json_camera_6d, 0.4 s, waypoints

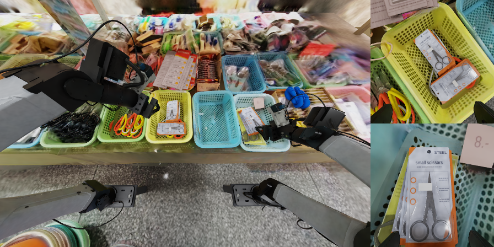R 384 10 531, -15 -21 97, 93 -35 6, 75. L -143 -79 426, 30 -2 95, 84 48 -26, 92. Camera 575, -1 -46 -89
{"right": {"position": [0.384, 0.010, 0.531], "rotation": [-0.328, -0.912, -0.247, 0.933, -0.353, 0.065], "gripper": 0.075}, "left": {"position": [-0.143, -0.079, 0.426], "rotation": [0.455, -0.876, -0.160, 0.837, 0.482, -0.260], "gripper": 0.092}}

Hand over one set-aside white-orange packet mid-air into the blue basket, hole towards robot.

{"right": {"position": [0.382, 0.020, 0.546], "rotation": [-0.320, -0.920, -0.227, 0.932, -0.349, 0.098], "gripper": 0.075}, "left": {"position": [-0.143, -0.079, 0.426], "rotation": [0.449, -0.880, -0.156, 0.841, 0.475, -0.260], "gripper": 0.092}}
